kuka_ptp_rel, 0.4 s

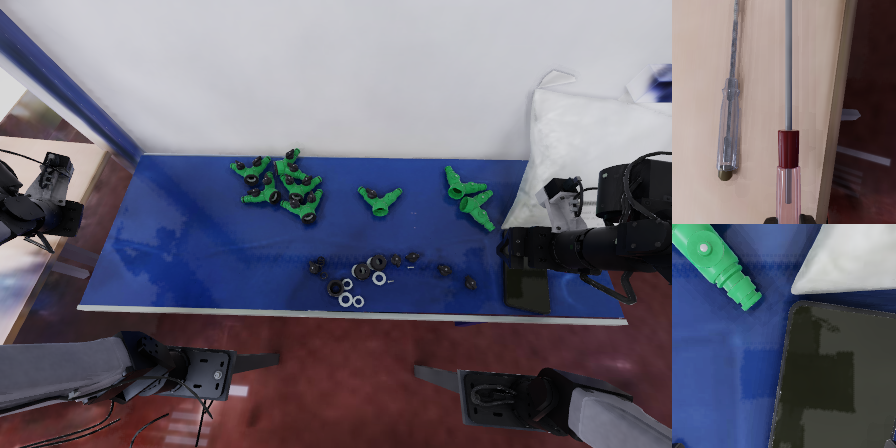R joints -9 69 42 -45 -5 -7, 246 -327 68, 31 4 -95, -1 -100 -5, 91. L joints 41 86 45 -3 -13 47, 264 604 85, 35 63 -70, 13 -77 -63, 11. Camera 58 -4 548, 42 6 -90, 7 -100 -4

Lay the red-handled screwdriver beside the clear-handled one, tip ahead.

R: PTP_REL {A1 -1.79, A2 3.42, A3 1.32, A4 -0.69, A5 1.40, A6 0.68}
R: GRIP(92.0)
L: PTP_REL {A1 1.84, A2 4.17, A3 2.56, A4 -0.75, A5 1.25, A6 1.04}
L: GRIP(4.5)
